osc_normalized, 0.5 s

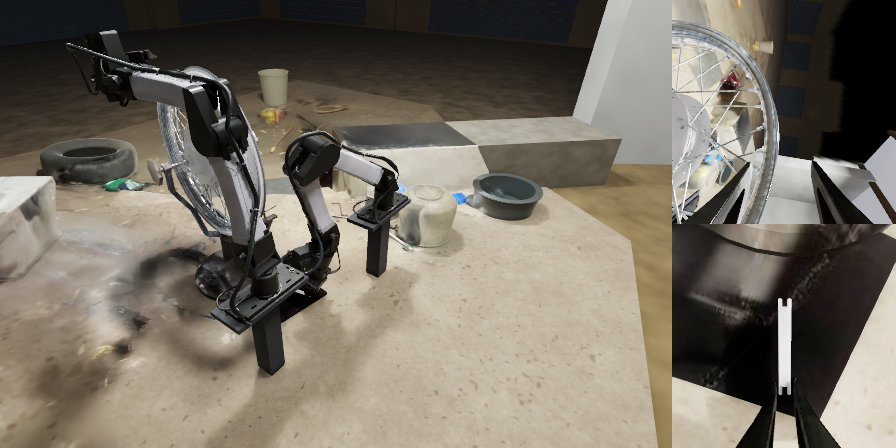R 105 -4 25, 32 6 -94, 22 -98 2, 15. L 467 139 676, 50 -87 -6, 14 1 99, 56. Camera -580 714 904, 53 -66 -53, -78 -62 0

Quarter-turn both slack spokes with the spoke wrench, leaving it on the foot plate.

[-0.033, -0.014, 0.177, -0.008, 0.002, -0.003, 0.31, 0.000, 0.000, 0.000, 0.000, 0.000, 0.000, -0.23]
